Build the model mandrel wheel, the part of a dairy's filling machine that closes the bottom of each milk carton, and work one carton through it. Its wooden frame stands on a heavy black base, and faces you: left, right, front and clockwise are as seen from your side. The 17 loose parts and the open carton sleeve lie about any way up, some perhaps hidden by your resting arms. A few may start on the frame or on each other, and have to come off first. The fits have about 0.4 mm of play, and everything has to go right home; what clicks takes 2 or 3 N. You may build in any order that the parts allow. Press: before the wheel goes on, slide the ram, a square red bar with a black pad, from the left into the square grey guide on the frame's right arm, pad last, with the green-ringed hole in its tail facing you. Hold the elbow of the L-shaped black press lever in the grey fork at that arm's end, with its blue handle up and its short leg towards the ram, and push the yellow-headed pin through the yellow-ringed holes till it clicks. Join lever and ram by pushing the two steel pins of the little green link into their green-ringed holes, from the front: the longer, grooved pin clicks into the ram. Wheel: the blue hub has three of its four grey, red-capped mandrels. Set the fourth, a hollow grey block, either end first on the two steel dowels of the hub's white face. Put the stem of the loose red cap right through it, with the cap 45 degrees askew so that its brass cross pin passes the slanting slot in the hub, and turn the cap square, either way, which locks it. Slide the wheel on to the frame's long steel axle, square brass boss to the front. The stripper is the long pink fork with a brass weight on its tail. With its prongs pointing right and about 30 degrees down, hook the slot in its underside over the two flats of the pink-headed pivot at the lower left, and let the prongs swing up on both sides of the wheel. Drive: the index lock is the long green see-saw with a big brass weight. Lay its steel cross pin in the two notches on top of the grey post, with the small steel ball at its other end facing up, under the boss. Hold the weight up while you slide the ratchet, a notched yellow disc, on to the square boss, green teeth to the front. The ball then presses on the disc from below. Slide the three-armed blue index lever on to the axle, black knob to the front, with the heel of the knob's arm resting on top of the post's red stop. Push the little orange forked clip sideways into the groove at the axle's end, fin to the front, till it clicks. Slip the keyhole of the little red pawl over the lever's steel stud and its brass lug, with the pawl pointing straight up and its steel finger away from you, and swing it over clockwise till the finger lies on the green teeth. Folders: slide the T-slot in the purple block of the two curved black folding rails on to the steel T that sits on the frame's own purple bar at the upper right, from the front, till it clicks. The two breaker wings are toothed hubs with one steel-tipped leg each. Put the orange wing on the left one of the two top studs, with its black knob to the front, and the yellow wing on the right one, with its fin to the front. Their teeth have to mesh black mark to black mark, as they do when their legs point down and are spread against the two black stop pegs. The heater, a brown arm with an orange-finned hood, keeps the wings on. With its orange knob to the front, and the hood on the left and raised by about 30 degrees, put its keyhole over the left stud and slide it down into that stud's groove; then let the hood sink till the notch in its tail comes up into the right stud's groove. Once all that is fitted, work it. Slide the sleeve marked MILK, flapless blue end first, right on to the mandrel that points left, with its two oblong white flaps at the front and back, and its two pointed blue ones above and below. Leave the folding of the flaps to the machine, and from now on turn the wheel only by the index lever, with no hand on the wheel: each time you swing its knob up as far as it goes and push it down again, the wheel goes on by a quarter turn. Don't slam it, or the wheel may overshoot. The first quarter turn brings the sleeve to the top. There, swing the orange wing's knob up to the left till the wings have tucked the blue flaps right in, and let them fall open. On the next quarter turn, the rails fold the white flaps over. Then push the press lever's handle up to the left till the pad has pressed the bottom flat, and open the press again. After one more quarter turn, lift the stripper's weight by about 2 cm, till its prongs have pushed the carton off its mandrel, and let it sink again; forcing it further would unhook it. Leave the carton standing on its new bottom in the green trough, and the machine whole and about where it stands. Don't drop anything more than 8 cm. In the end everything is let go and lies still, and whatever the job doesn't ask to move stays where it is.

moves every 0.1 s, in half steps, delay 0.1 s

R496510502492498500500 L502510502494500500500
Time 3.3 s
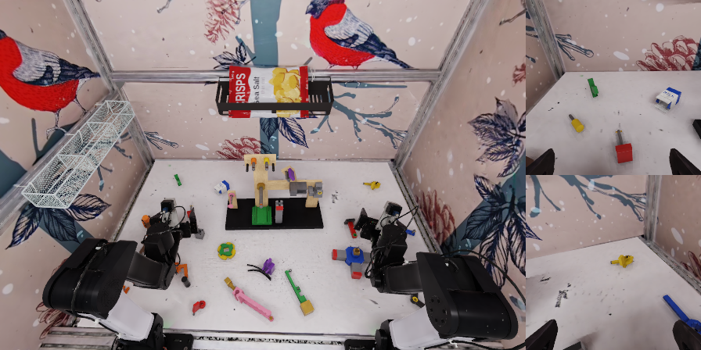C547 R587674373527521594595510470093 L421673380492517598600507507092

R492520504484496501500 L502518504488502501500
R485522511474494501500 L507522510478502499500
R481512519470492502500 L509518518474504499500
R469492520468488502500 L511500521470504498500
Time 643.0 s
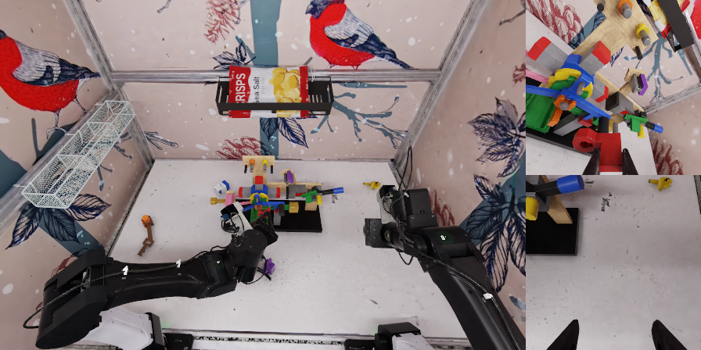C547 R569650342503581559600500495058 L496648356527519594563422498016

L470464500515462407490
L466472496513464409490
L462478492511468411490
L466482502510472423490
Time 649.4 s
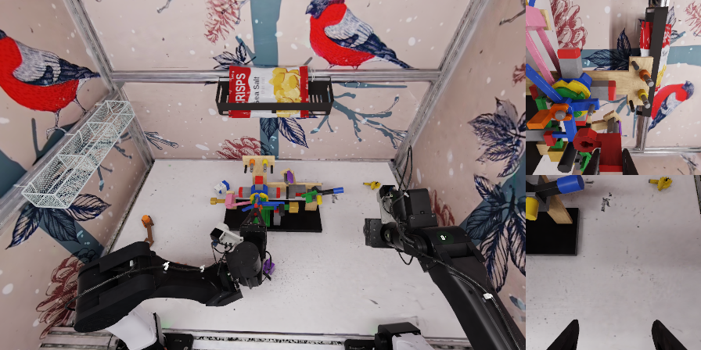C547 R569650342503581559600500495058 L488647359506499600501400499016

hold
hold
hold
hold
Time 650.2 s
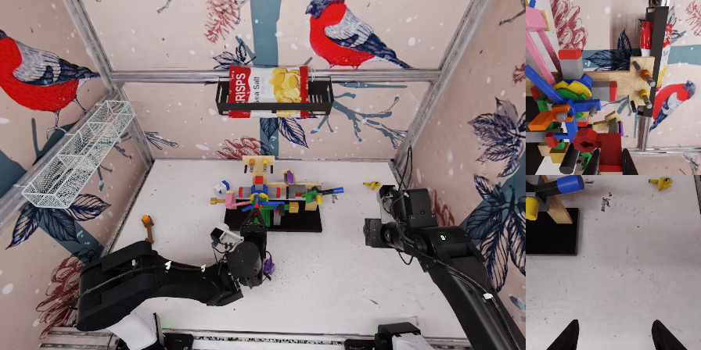C547 R569650342503581559600500495058 L488647359506499600502400499016

L501500512
L505502512
L509504512
L509504516
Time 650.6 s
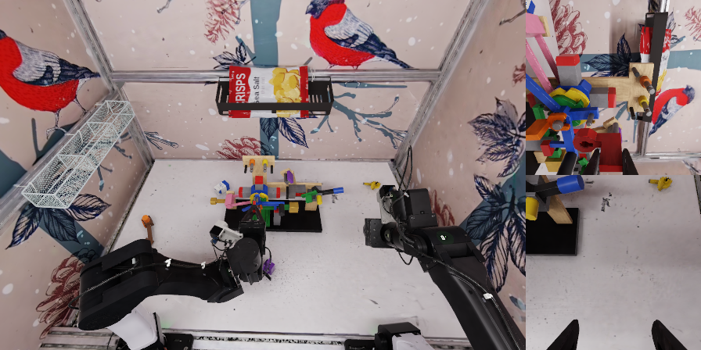C547 R569650342503581559600500495058 L487647362504499600501400499016

L509506516
L509506514
L511504513
L511504509
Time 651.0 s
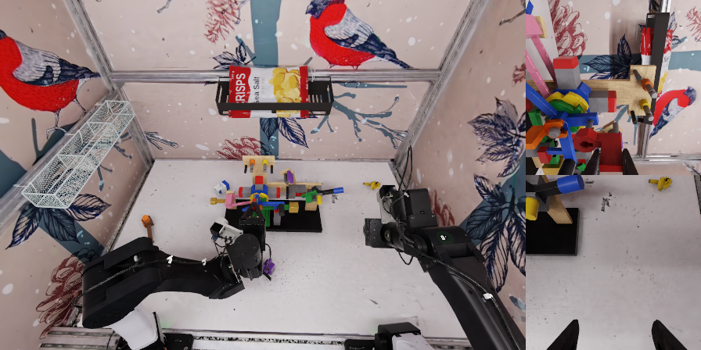C547 R569650342503581559600500495058 L487647364503499600501400499016

L508504508
L510506503
L508506502
L508506502
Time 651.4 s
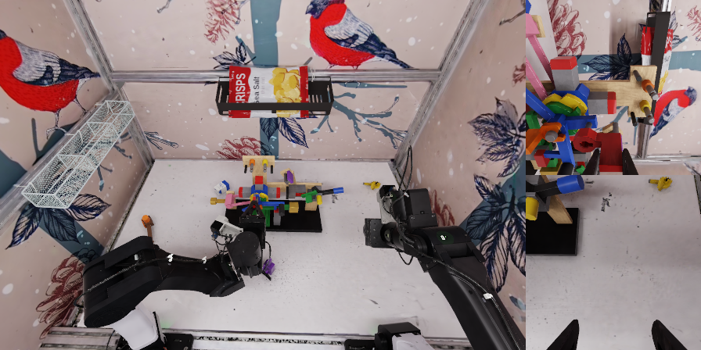C547 R569650342503581559600500495058 L487647365504499600501400499016

L508504502
L508504500
L508504500
L508504500
L508504500
L508504500
L506504500
L504502500
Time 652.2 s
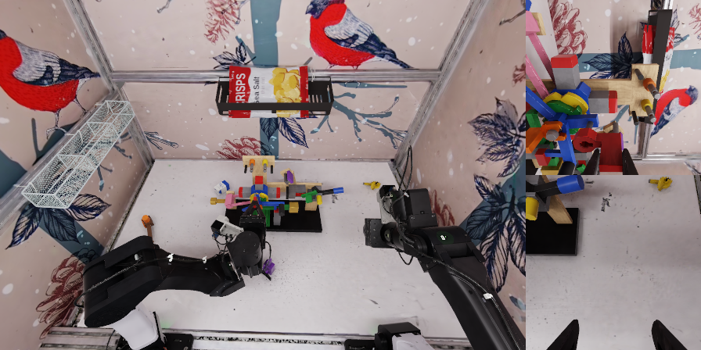C547 R569650342503581559600500495058 L488647365505499600501400499016

hold
hold
hold
hold
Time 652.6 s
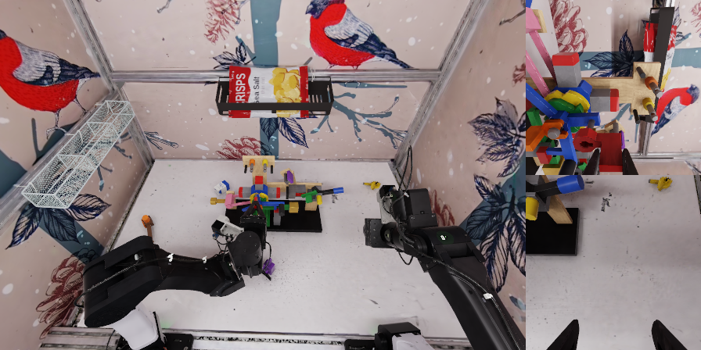C547 R569650342503581559600500495058 L488648365506500600501400500016

L502500502
L504498502
L504500504
L502500504
L500502504
hold
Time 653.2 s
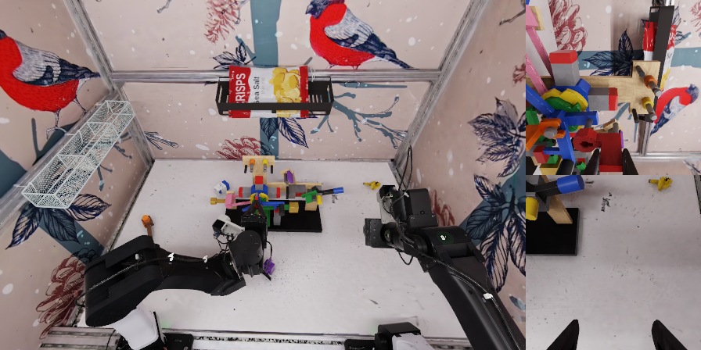C547 R569650342503581559600500495058 L489647366506500600500400500016

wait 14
L500500502
L500500504
L500500504
L500500506
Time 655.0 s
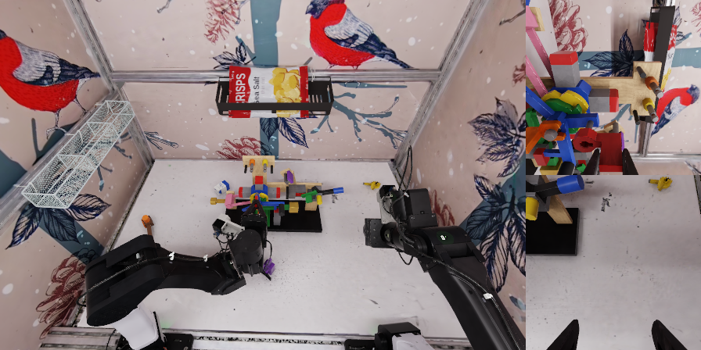C547 R569650342503581559600500495058 L489647367505500600501400500016

L502500506
L503500512
L503500514
L503500512
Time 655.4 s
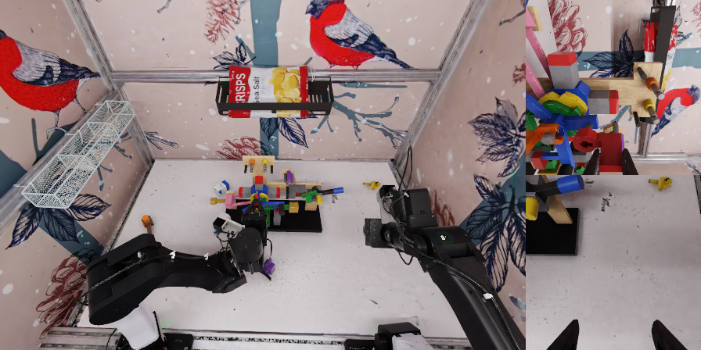C547 R569650342503581559600500495058 L489647368505500600501400500016

L501500512
L501500512
L501500512
L501500510
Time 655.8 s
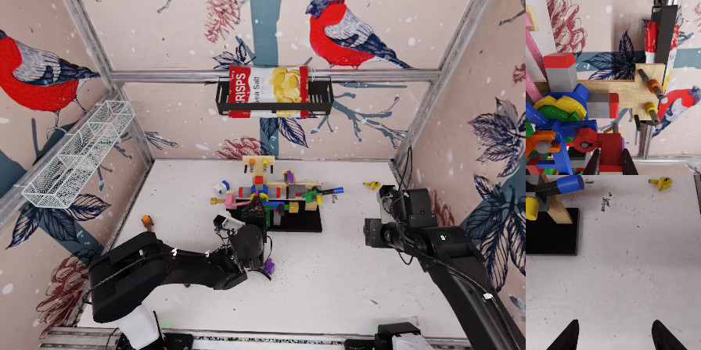C547 R569650342503581559600500495058 L489647370505500600501400500016

L501500510
L500500506
hold
hold
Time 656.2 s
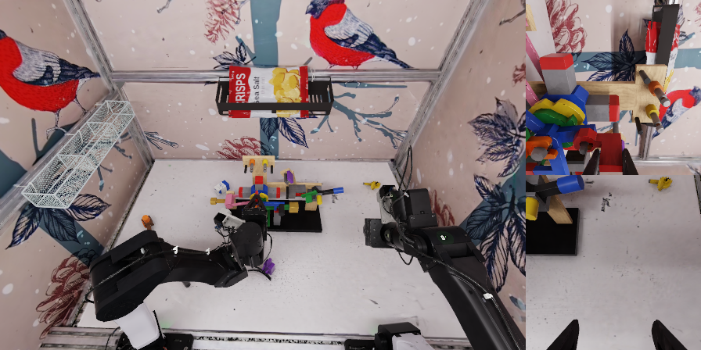C547 R569650342503581559600500495058 L489647372506500600501400500016

hold
L500500500500500508490
L502502500501500516490
L506502500502500530490
L508504498502500542490
L508506498501498552490
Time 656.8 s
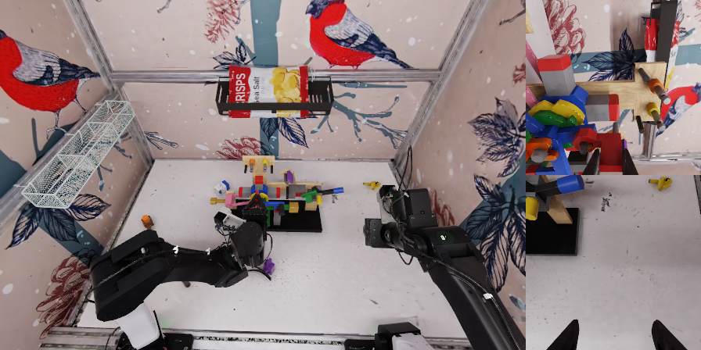C547 R569650342503581559600500495058 L489647372506500600507400500016

L508506496501498558490
L508508498501498560490
L506508498501498562490
L506508498501498564490
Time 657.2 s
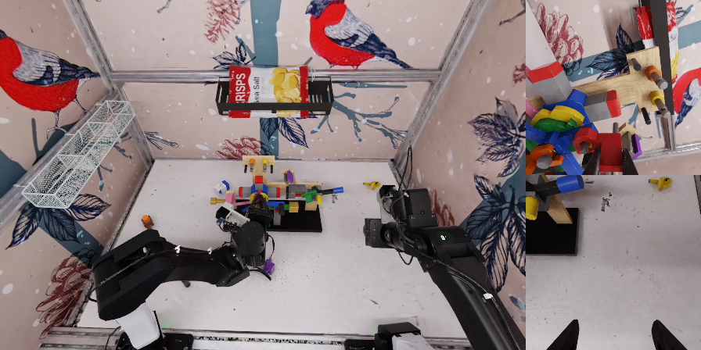C547 R569650342503581559600500495058 L491648372506500600530405499016

L506510498503496564490
L506510498503496564490
L506510498503496564490
L506508498501496564490
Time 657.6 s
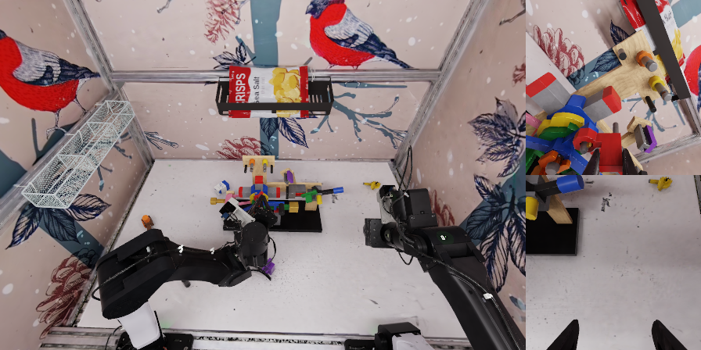C547 R569650342503581559600500495058 L492649372506501600555417497016

L506508498501496562490
L506508498501496562490
L504508496503498562490
L504508496503498562490
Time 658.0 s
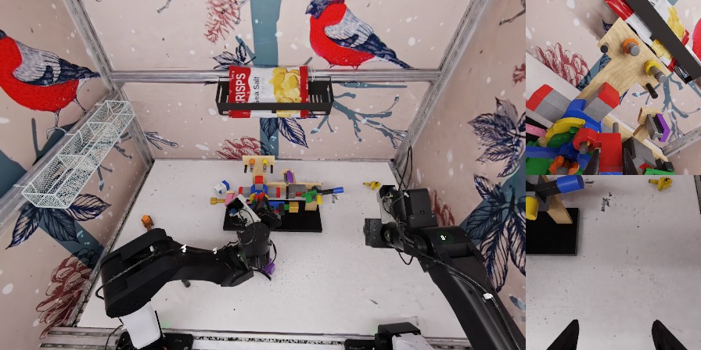C547 R569650342503581559600500495058 L494650372506502600576435497016

L502508496503498562490
L502510496503496562490
L500510496505496560490
L500510498505496560490
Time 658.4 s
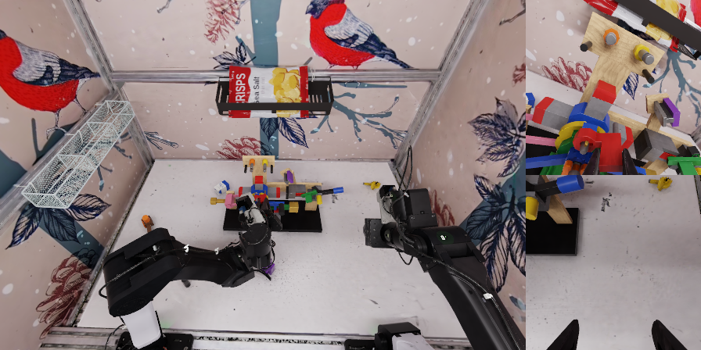C547 R569650342503581559600500495058 L494652372506502600591459496016

L498510498505496560490
L498510496503496560490
L498508496503496560490
L498508496503496560490
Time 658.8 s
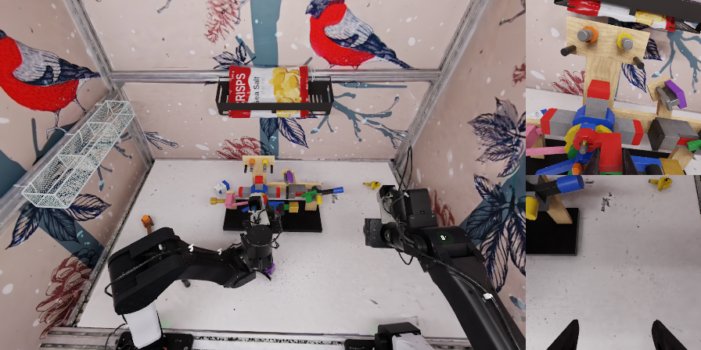C547 R569650342503581559600500495058 L495653372505502600599486495016

L498508496505496560490
L498508496505496556490
L498508496505496552490
L498506496504496540490
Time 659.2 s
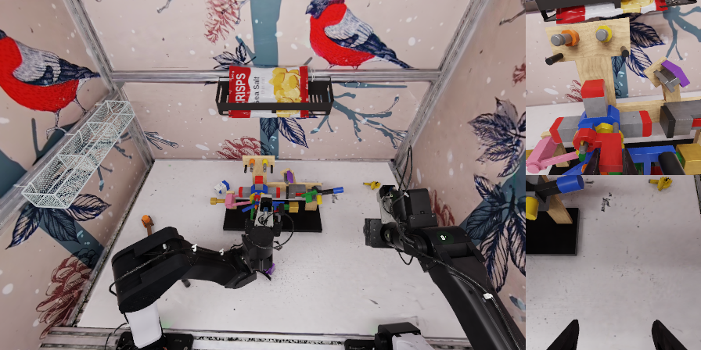C547 R569650342503581559600500495058 L495655372504502600599514496016

L498504496503498528490
L498502496503498516490
L498500496503498510490
L498500496
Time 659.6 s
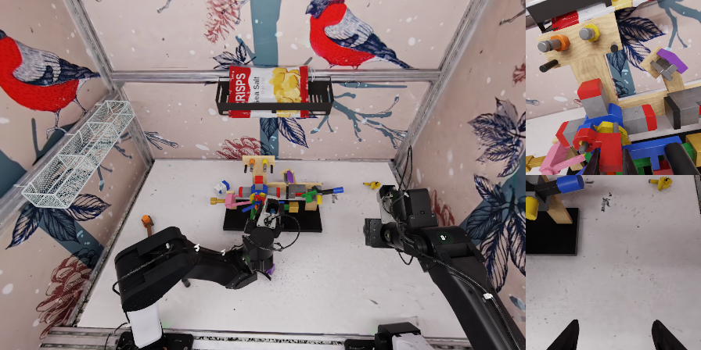C547 R569650342503581559600500495058 L494656372503502600596527497016

L498500496
L498500496
L498500496
L498500496
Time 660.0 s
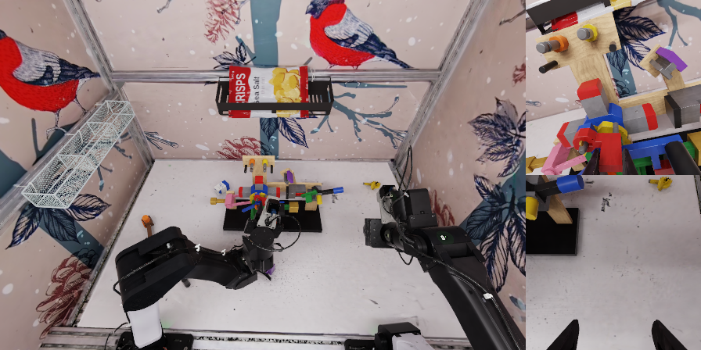C547 R569650342503581559600500495058 L494656372503502600596529497016

L498500496
hold
hold
hold
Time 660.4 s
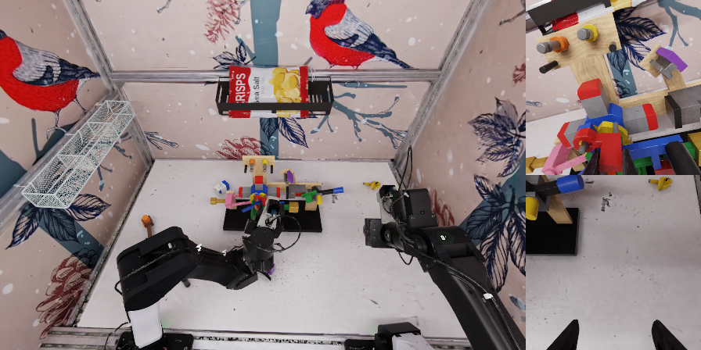C547 R569650342503581559600500495058 L494656372502501600596529497016

hold
hold
L500500498500500498514
L500498500500500500505
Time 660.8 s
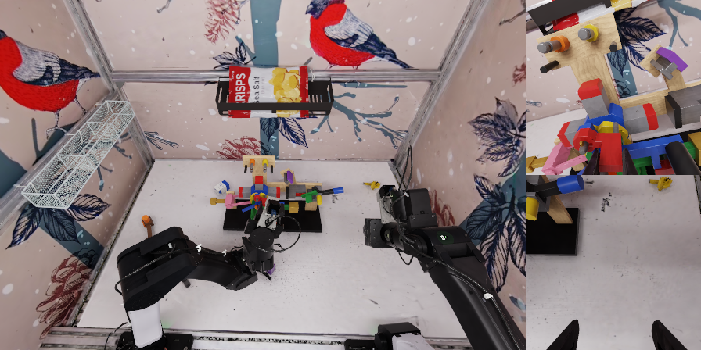C547 R569650342503581559600500495058 L494656371502501600596529497017

L500498500498500500511
hold
L500500500498500500505
hold
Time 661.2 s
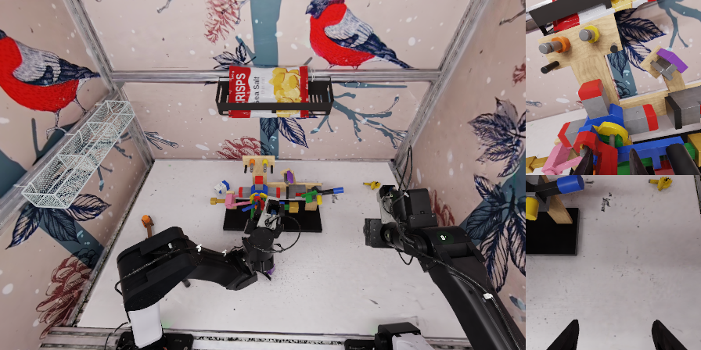C547 R569650342503581559600500495058 L494656371502501600596529497028

hold
hold
hold
hold
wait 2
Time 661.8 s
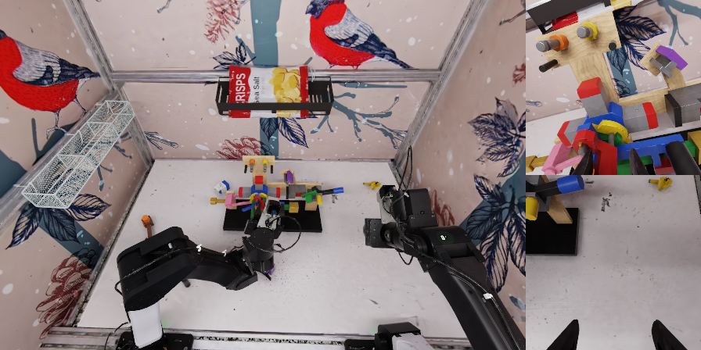C547 R569650342503581559600500495058 L494657371502502600595530497028

L500494500
L500492500
L500492500
L500492500
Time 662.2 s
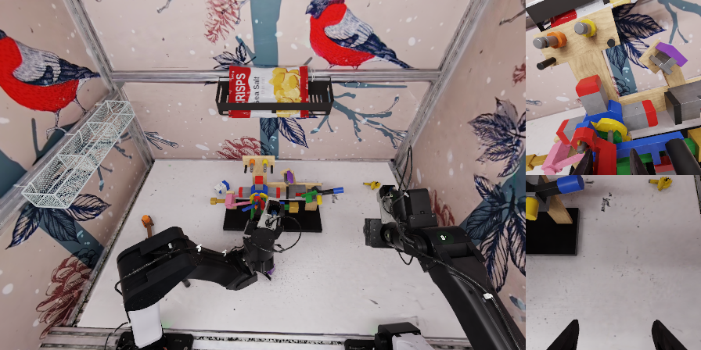C547 R569650342503581559600500495058 L494657371502502600595530497028

L500492500
L500494500
L500494500
L500494500
L500494500
L500494500
L500494500
L500494500
L502496500
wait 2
R484510495489506511500 L500498492
R467518488477510521500 L497496484502498500500
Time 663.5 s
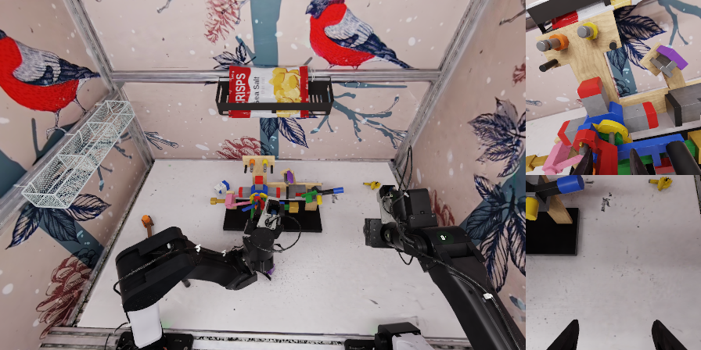C547 R569650342503581559600500495058 L494656371502502600596529497028

R441528481454522534500 L494496464
R419532476438530545500 L489498448500496504500
R404534467424540546500 L475486445498498506506
R401536453414550543500 L465468452497498510506
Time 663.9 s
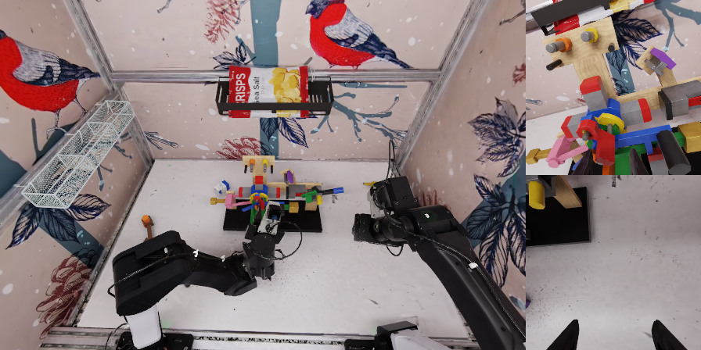C547 R560654343494591541598512486058 L495655366503501600596529496029

R405528441413554531500 L442450473495498512508
R411522437413556519500 L431444488493500514505
R417522442420552508500 L431468514487502521508
R421520452430548502500 L436498537481502525506
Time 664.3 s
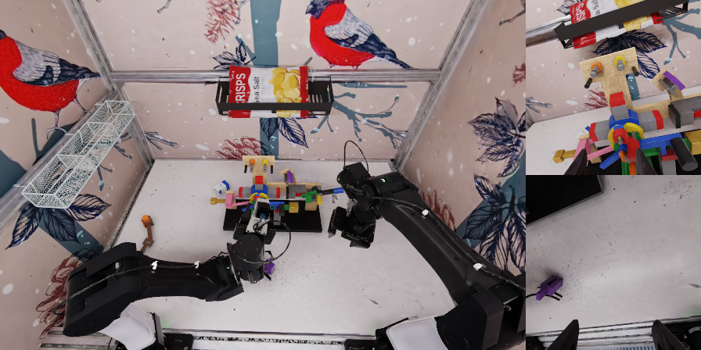C547 R544659339485599505590516460058 L487641360503500600596526497039

R417528476448538499500 L445528553476504529508
R412534495464530496500 L455542556470506530505
R406544507476520495500 L456536548469508524508
R403550513486514497500 L454526542469508516506
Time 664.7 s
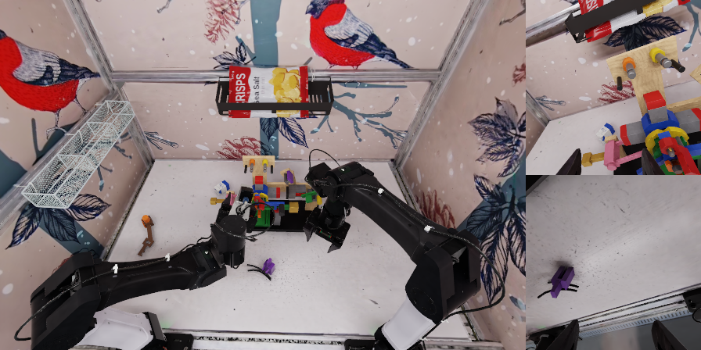C547 R529664339484597485583505444058 L475641368500509600594535497048

R401556515492510498500 L448526533467508512508
R399558515494508500500 L445528527464506508506
R394562512496508500500 L439534517462506506506
R392566508496508500500 L436538509460504504500
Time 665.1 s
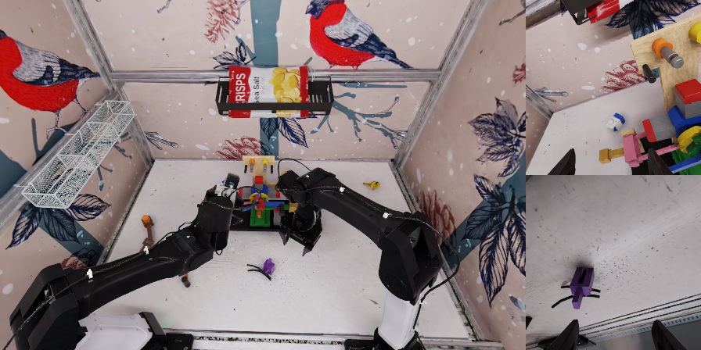C547 R513674341484597481582502443058 L465641374499523597592538492058

R408570497496506500500 L430542496458502502500
R425572490 L427540488456502498500
R457560486496504498500 L420544470450500493500
R483554481494504494500 L416546456445498489500
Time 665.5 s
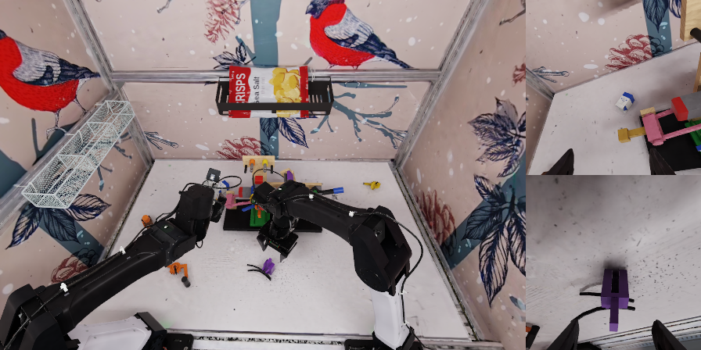C547 R498684342482597482582504442058 L451644374497540592593535488060

R501540480492502492500 L410548429439494481500
R507530484491502490500 L409554405433492476500
R509522483492502492500 L416548382432486468500
R509518483492502492500 L425540370434482461500
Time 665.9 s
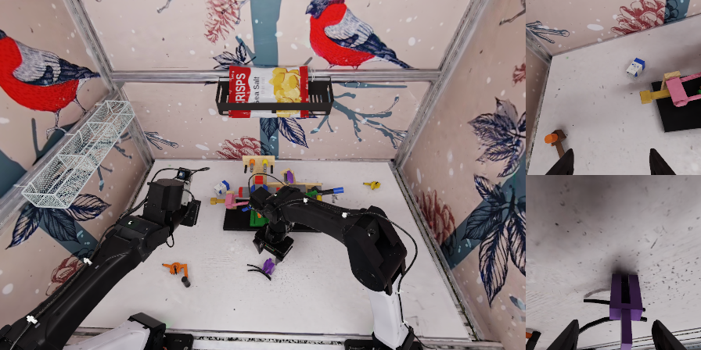C547 R496687342481597482581505442058 L434647365496561579597522488060

R511518481491500490500 L450530388448486467500
R513518479491500490500 L467522414462488472500
R513518479489500491500 L491522446473496481500
R513518479489500491500 L503518472481500489500
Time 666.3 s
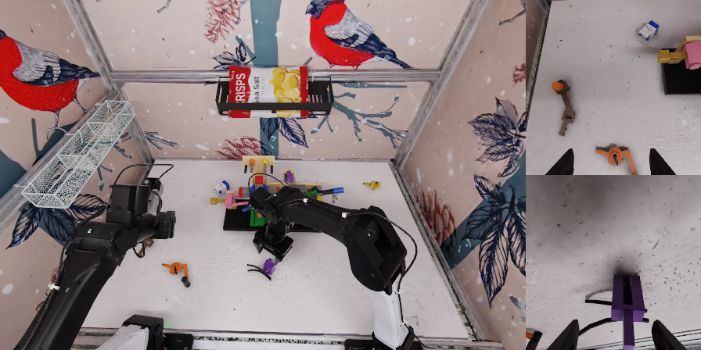C547 R496687342481597483581506441058 L424647351498576565600506497060

R513518479489500491500 L505512488488502493500
R513518479491500490500 L504508496492502496500
R513518479491500490500 L502504500
R513516481491500490500
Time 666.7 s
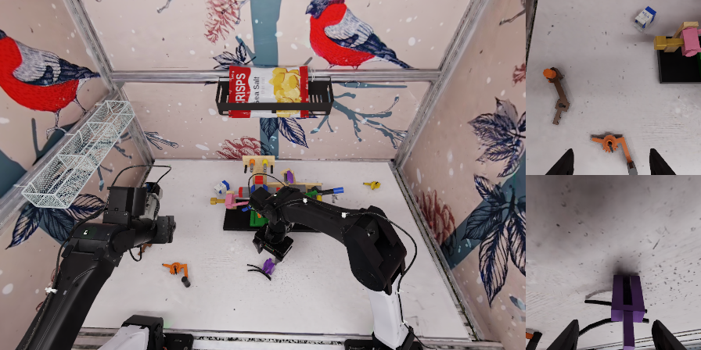C547 R496688342481597483581505441058 L424649348501579561600502496060

R511514483492500492500 L500502504
R511514485492500492500 L500502504
R511512483492500492500 L500502504
R511512485492500492500 L500502504
R511512485492500492500 L500502504
R511510485494500492500
R511510485494500492500
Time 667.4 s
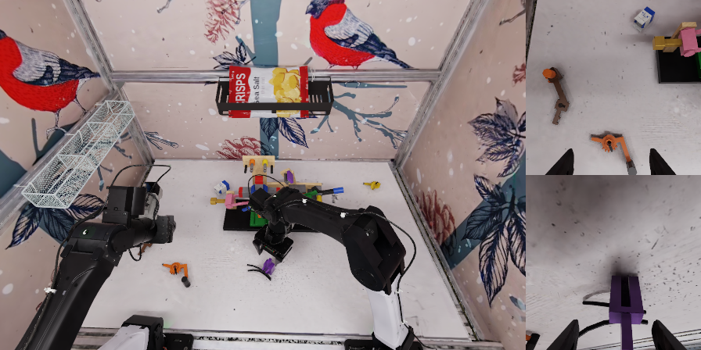C547 R496688341482597482581504441058 L424648348501579561600502496060

R511510485494500492500
R511510485494500492500
R511510485494500492500
R511510485494500492500
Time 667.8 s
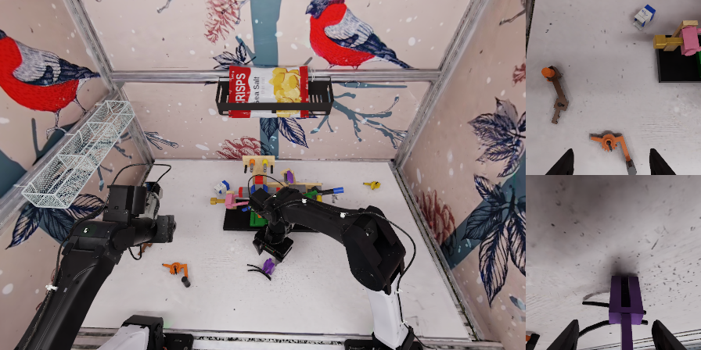C547 R496688341482597482581504441058 L424649348501580560600501496060

R511510485494500492500
R511510485494500492500
R509508487494500494500
R506506492
R504502496
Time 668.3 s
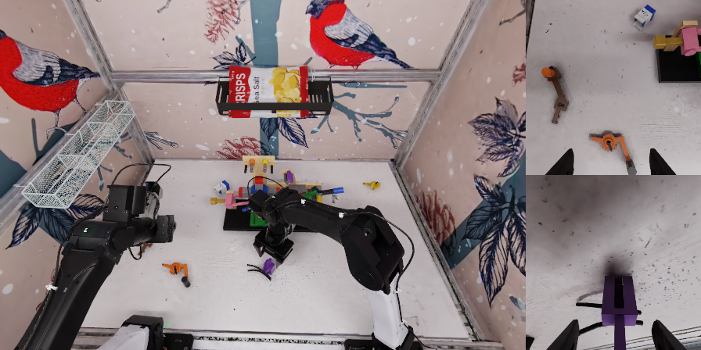C547 R497689340484597480581501441058 L424649348501580561600501496060

R504502498
R504502498
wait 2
R500508500
R496516502502500500500
R494528498
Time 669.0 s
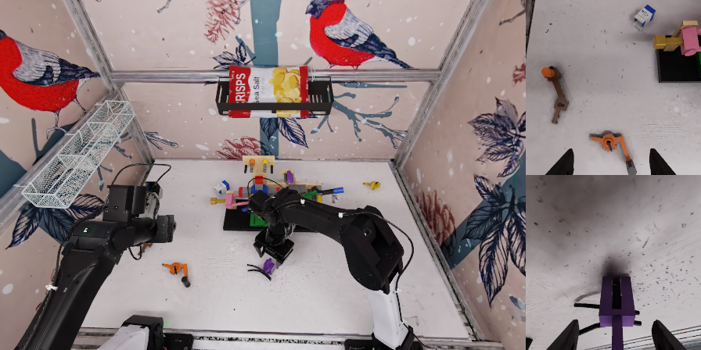C547 R497690339484596479581500441058 L424649348501580561600501496060

R492536498
R490534499504498500500
R488524505
R490518505
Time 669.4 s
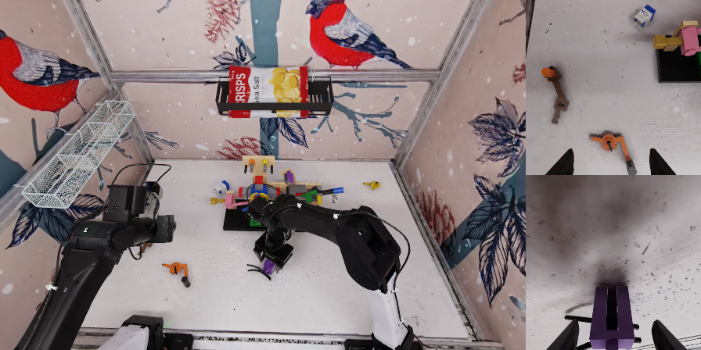C547 R497695338486596478581499442058 L424649348501580561600501496060

R492516504
R496520502
R496520502502500500500
R496516502
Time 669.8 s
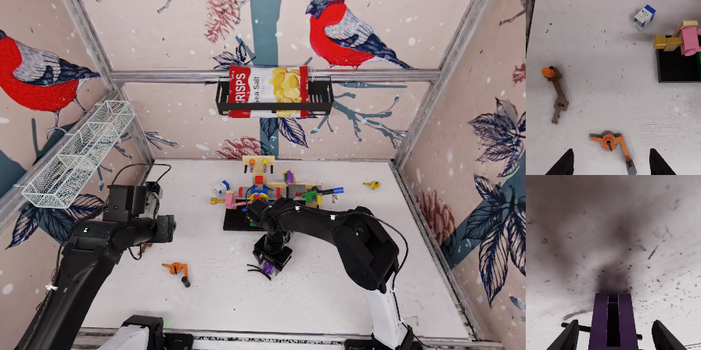C547 R496697337485596478582499442058 L424649348501580561600501496060

R496514502
R498512500
R498508502
R496504504
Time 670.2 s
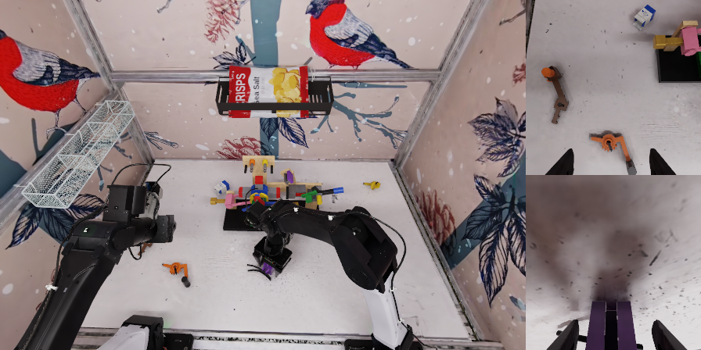C547 R496699336486596478582498442058 L424649348501580561600501496060

R496502506
R496500506
R496500506
R496500506
R496500506
R496500506
R496500506
R496500506
R498500504
hold
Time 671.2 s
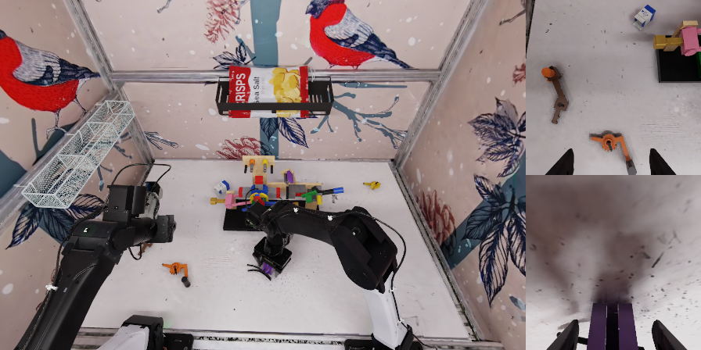C547 R496699337485596478582499442058 L424649348501580561600501496060

hold
R500500502500500500461
R500500502500500500461
R500500502500500500478
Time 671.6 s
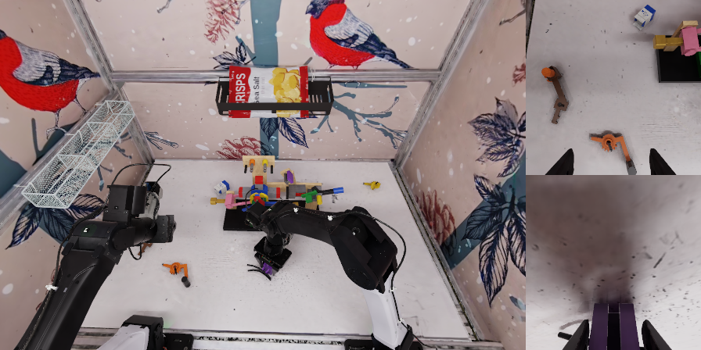C547 R496699337485596478581499442035 L424649348501580561600501496060

R500500502500500500490
R500500502500500500490
R500500502500500500490
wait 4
R502490498500500498490
R506480496498500496490
R499462486500502498490
R493446476502504500490
